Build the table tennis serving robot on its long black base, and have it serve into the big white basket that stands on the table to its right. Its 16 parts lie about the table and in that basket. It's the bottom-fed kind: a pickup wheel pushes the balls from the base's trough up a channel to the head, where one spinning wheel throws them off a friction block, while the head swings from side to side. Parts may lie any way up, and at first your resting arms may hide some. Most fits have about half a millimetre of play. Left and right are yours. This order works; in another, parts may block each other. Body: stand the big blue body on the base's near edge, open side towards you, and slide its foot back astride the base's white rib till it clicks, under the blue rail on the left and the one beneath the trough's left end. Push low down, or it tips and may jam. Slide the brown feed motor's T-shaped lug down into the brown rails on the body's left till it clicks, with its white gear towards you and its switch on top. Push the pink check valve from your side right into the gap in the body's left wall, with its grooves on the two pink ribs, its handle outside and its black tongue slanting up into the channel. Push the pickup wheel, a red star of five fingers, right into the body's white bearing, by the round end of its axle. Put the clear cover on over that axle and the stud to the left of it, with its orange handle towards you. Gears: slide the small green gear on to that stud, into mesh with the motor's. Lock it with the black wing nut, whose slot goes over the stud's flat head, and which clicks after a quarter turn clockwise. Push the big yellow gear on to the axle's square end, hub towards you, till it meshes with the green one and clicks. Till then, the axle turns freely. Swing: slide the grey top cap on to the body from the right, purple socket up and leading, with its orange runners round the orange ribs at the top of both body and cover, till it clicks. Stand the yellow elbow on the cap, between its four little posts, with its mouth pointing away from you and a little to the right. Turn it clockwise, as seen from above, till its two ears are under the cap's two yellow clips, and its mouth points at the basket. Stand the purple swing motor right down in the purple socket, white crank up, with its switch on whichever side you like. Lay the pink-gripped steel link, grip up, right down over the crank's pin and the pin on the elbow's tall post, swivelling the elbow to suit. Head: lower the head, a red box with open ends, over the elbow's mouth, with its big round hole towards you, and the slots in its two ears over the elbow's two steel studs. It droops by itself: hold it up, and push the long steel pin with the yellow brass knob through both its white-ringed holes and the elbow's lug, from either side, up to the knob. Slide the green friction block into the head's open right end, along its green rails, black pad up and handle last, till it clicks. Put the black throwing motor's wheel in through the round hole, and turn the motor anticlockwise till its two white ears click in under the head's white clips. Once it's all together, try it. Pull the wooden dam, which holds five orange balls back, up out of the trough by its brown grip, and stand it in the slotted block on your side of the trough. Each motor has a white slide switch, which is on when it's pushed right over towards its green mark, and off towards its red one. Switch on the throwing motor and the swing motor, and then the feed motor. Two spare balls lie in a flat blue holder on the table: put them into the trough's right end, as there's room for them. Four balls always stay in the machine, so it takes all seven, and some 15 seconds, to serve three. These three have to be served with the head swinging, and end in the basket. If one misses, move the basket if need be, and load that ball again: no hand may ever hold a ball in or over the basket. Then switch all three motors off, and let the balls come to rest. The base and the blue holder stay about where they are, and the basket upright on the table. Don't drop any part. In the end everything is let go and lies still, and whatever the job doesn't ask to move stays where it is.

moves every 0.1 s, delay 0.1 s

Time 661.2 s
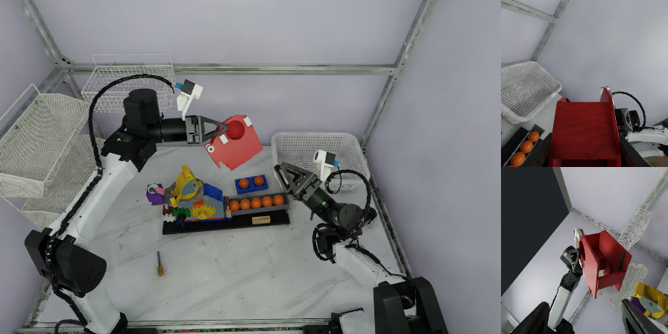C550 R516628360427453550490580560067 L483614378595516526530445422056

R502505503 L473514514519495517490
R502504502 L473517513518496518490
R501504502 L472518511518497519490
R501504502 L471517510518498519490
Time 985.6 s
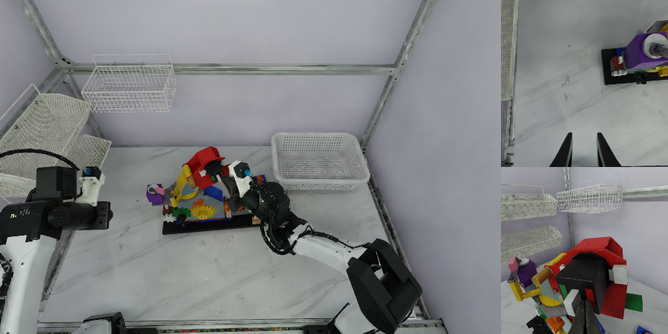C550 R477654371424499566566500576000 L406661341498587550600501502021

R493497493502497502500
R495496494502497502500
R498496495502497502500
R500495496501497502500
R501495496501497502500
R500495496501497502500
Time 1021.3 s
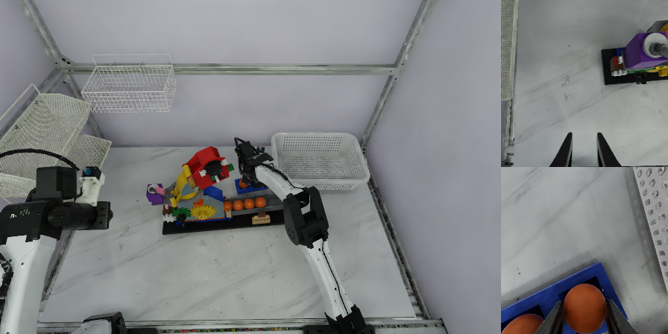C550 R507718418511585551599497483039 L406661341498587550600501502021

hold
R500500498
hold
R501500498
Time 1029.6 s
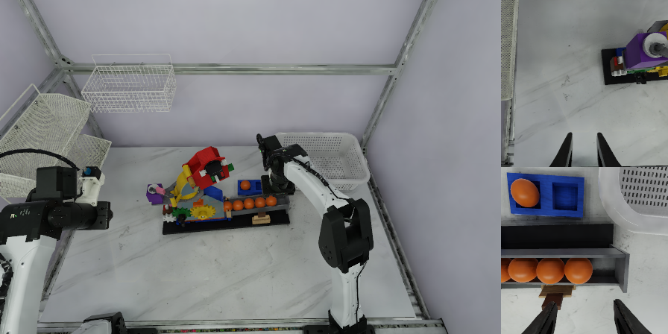C550 R520694382497597524599500512053 L406661341498587550600501502021

R496481506506501503500
R496480507507501503500
R496480507507501503500
R496481507507501503500
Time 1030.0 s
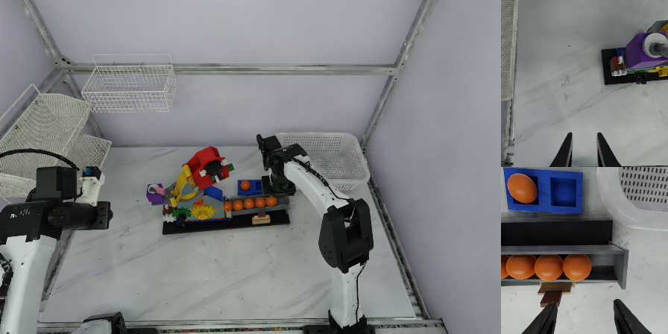C550 R520694382497597523599500512053 L406661341498587550600501502021

R496481507507501503500
R496480507507501503500
R496481507507501503500
R496481507507501503500
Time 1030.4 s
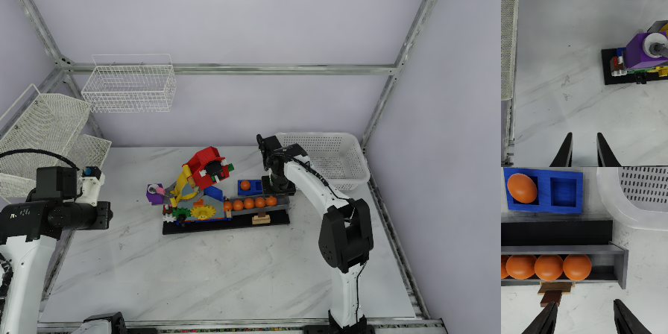C550 R520694382497597523599500512053 L406661341498587550600501502021

R496481507507501503500
R500500500500500500500
hold
hold
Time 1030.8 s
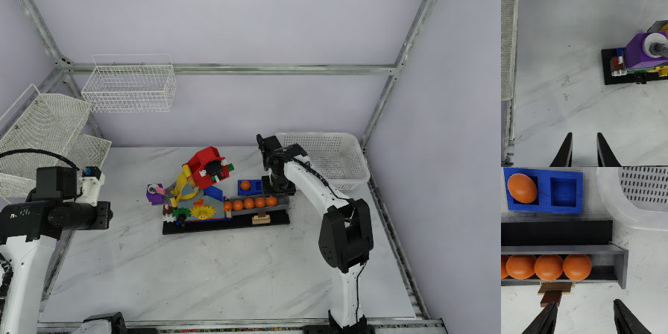C550 R520694381497597523599500512053 L406661341498587550600501502021

hold
hold
hold
hold
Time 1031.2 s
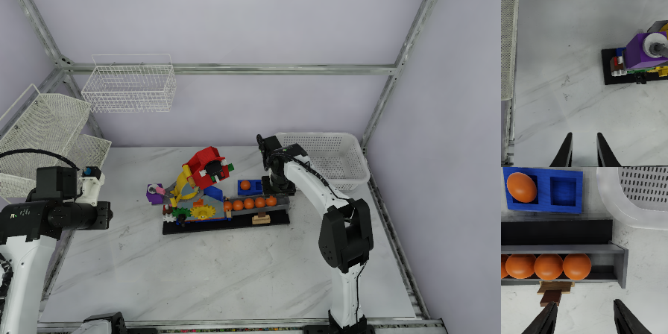C550 R520694381497597523599500512053 L406661341498587550600501502021

hold
hold
hold
hold
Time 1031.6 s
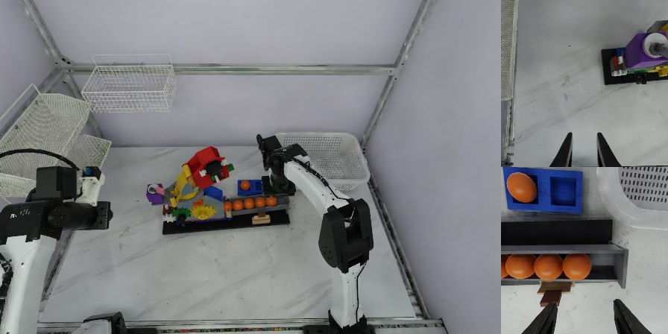C550 R520694381497597523599500512053 L406661341498587550600501502021

hold
hold
hold
hold
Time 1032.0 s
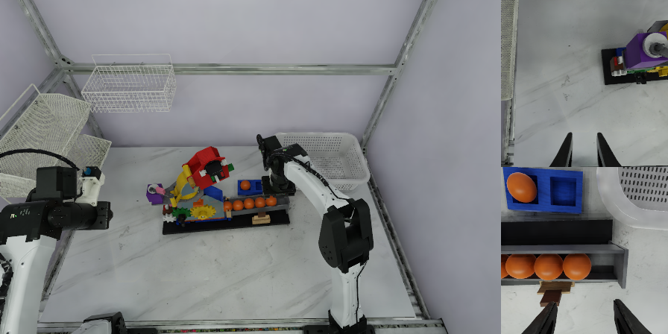C550 R520694381497597523599500512053 L406661341498587550600501502021

hold
hold
hold
hold
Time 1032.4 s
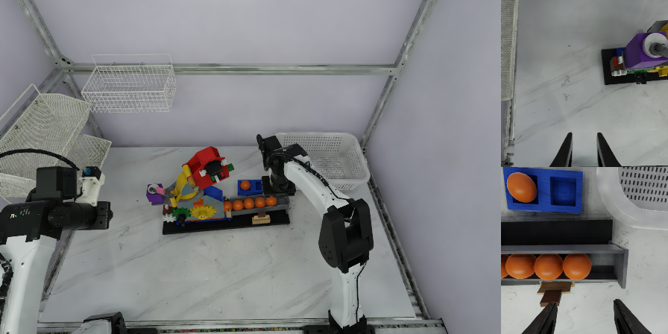C550 R520694381497597523599500512053 L406661341498587550600501502021

hold
hold
hold
hold
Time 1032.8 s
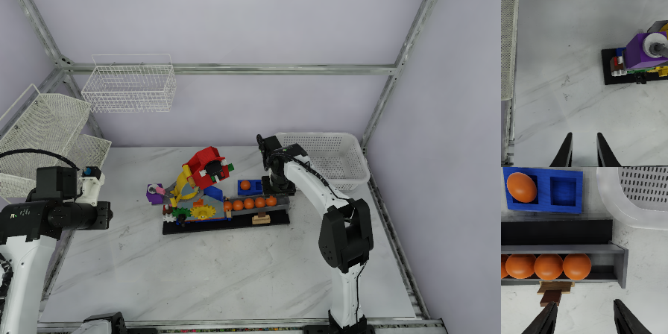C550 R520694382497597523599500512053 L406661341498587550600501502021

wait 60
R495502514505499498481
R489504528509497496481
R486505535511497496489
R483512543513496494480
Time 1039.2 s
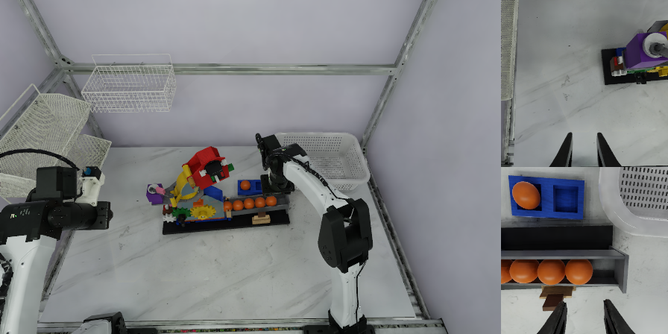C550 R518693386497596529599499513035 L406661341498587550600501502021

R483519545514497493480
R485519543514497493489
R485523543515497493484
R486523542515498494484
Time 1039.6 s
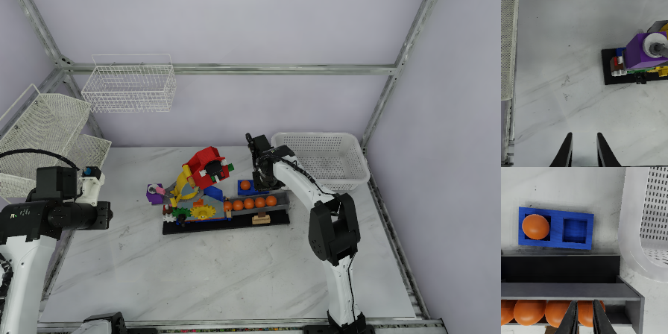C550 R513698394501593537599493515009 L406661341498587550600501502021

R487524540514498495500
R491520530510499496500
R494521524507499496500
R497521519506499497500
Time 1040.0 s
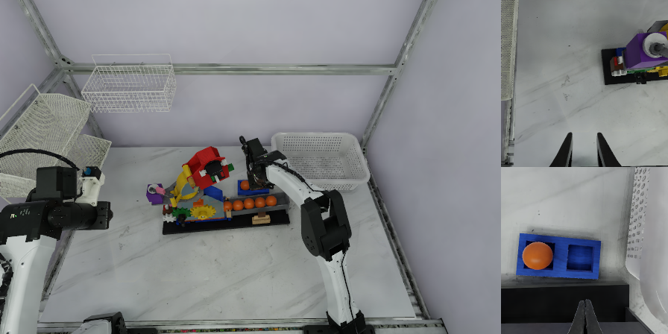C550 R510703403502588547598489516000 L406661341498587550600501502021

R498522517505499497500
R499524514503499497500
R500524512502500496500
R501523510501500496500
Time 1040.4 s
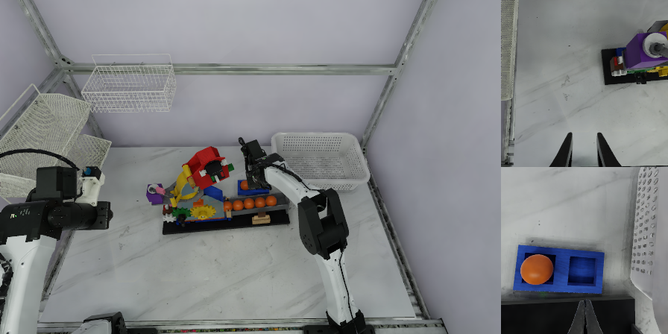C550 R509707407502586551598488516000 L406661341498587550600501502021

R502522509501500496500
R501520508501500497500
R501520508502500497500
R502520507501500497500
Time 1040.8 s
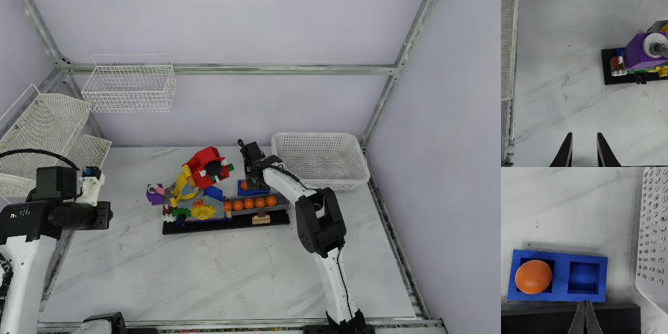C550 R508709408502586552598488516000 L406661341498587550600501502021

R503519506500500497500
R503517505500500497500
R503515504500500497500
R503513504500500497500
